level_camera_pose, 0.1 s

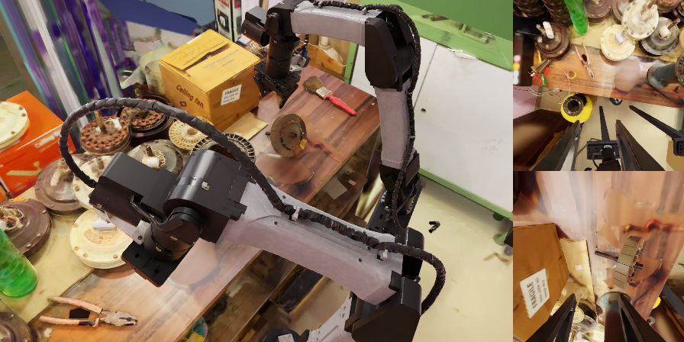R 44 734 878, -9 99 5, 72 10 -69, 56. L -151 574 327, -38 89 23, 50 -1 86, 47. Camera 879, 0 76 65, 100 0 0
R511683470491599505572510431056 L462643332462589523550499586047

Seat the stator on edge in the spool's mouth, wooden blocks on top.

R512684469494600505572508431056 L463642332462589525551498586047
